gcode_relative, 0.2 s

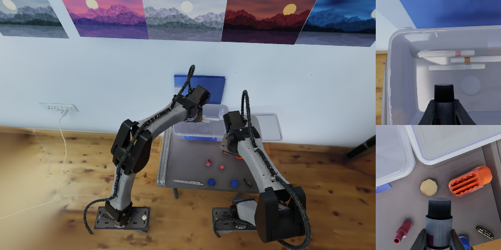R 254 -213 120, 28 -11 -95, -38 -93 0, 26. L 421 -38 113, 46 -3 -89, -6 -100 0, 24. Camera -116 -32 913, 52 1 -85, 1 -100 0

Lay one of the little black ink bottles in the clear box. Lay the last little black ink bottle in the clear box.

T1 G91 G1 X0.0 Y0.0 Z0.0 A0.0 B0.0 C0.0 S20.9
T2 G91 G1 X0.4 Y-0.5 Z-2.5 A-0.1 B0.1 C-0.1 S19.1
